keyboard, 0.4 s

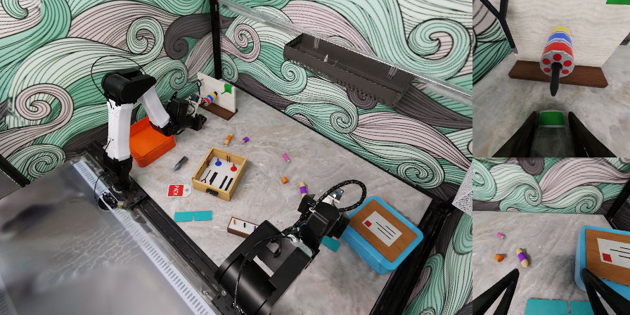R 277 707 395, 53 39 75, 81 4 -59, 95. L -168 799 902, 42 48 77, 88 0 -48, 49. Camera 821, 0 77 64, 100 0 0

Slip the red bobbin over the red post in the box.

L> a1 r41 w1 e1
